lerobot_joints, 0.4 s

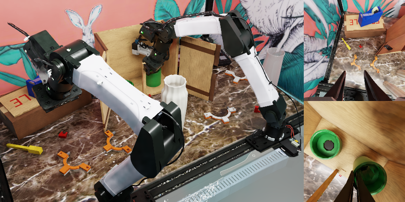R joints 27 128 110 -48 1 0, 478 -73 80, 36 16 -92, 44 -90 1, 8. L joints 23 56 75 -72 9 10, 225 367 275, 60 9 -79, 16 -99 1, 43. Camera -474 480 797, 67 -40 -62, -51 -86 0
{"right_j1.pos": 27.2, "right_j2.pos": 128.4, "right_j3.pos": 110.2, "right_j4.pos": -48.4, "right_j5.pos": 1.3, "right_j6.pos": 0.2, "right_grip.pos": 9, "left_j1.pos": 23.3, "left_j2.pos": 56.3, "left_j3.pos": 75.3, "left_j4.pos": -71.5, "left_j5.pos": 8.5, "left_j6.pos": 10.2, "left_grip.pos": 44}

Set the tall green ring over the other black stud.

{"right_j1.pos": 27.2, "right_j2.pos": 128.4, "right_j3.pos": 110.7, "right_j4.pos": -50.1, "right_j5.pos": 1.1, "right_j6.pos": 0.3, "right_grip.pos": 19, "left_j1.pos": 23.3, "left_j2.pos": 56.3, "left_j3.pos": 75.3, "left_j4.pos": -71.5, "left_j5.pos": 8.5, "left_j6.pos": 10.2, "left_grip.pos": 43}
